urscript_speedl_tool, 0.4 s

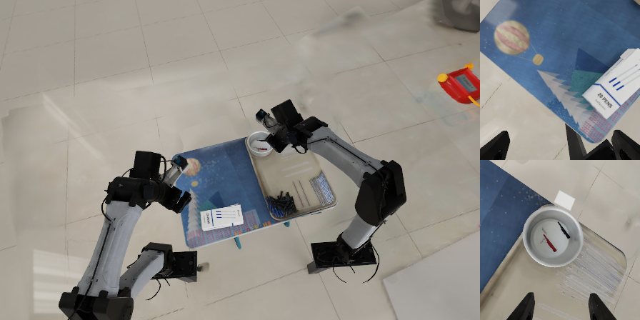R 110 760 528, -22 83 51, 68 -24 69, 49. L -220 749 309, 23 91 34, 83 -1 -56, 93. Camera 933, -2 87 49, 100 2 0

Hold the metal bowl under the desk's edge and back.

halt
